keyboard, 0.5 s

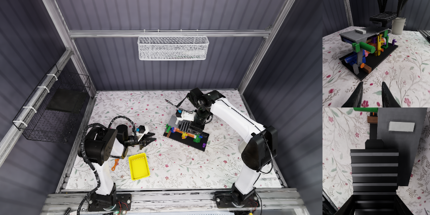R 174 705 435, -12 99 5, 35 0 94, 58. L -45 791 428, 95 15 27, 27 0 -96, 29. Camera 872, 0 78 63, 100 0 0

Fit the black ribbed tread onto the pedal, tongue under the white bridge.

R> d9 f11 w29 i1 e3 x41
